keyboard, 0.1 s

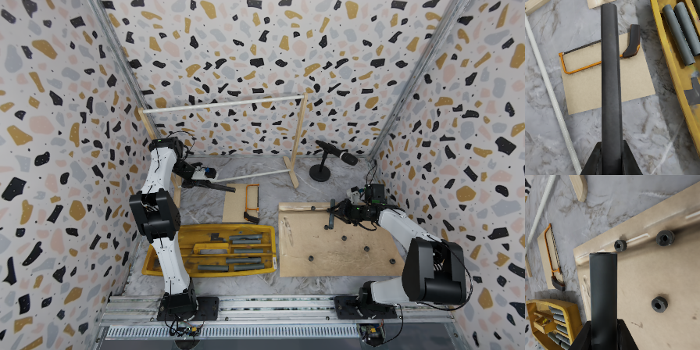R 302 779 454, -56 71 44, 70 68 -21, 18. L -211 704 529, 57 82 5, -20 20 -96, 14. Camera 894, 1 77 64, 100 -1 0

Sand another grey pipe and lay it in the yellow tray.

R> a8 r3 w5 i1 e2 j2 x18 L> d11 f1 e2 x14
